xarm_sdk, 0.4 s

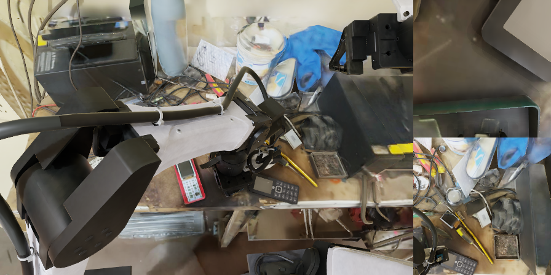R 277 -279 309, 50 0 -87, 0 -100 0, 92. L 216 -85 16, -2 0 -100, -98 -20 2, 22. Camera 6 0 578, 50 -8 -86, -9 -100 4
right.set_servo_cartesian([277.4, -278.6, 308.7, -179.7, -29.9, -0.4])
right.set_gripper_position(850)
left.set_servo_cartesian([216.1, -84.8, 16.4, 179.1, 0.3, -78.3])
left.set_gripper_position(205)

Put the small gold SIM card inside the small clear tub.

right.set_servo_cartesian([277.4, -278.5, 308.8, -179.7, -29.9, -0.4])
left.set_servo_cartesian([215.0, -83.3, 12.4, 179.3, 0.9, -78.8])
left.set_gripper_position(136)
